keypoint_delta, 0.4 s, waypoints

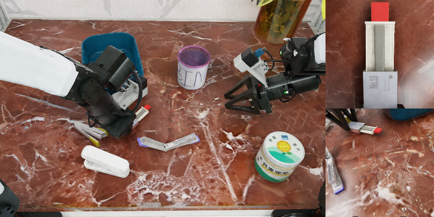R 177 505 460, -89 46 4, 15 19 97, 38. L -86 552 407, 24 93 28, 78 -1 -63, 30. Camera 571, 2 76 65, 100 -2 0

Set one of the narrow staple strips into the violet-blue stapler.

R529508484515527496503506500 L500502500508502492484501510
